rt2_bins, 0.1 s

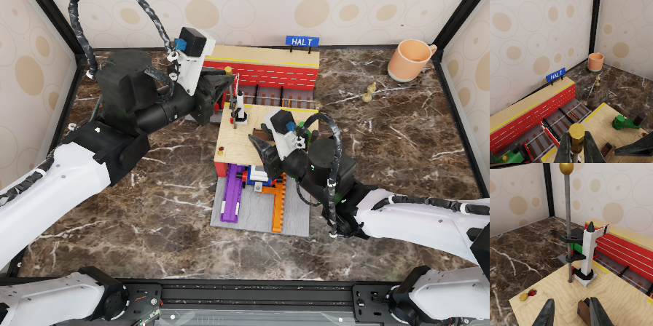R 319 -10 172, 73 65 -19, 67 -74 1, 33. L 370 57 287, 66 -71 -25, -73 -68 -1, 12. Camera -3 5 702, 43 3 -90, 1 -100 -3

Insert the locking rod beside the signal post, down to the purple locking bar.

0 128 128 128 128 128 128 162 128 128 126 128 128 128 255
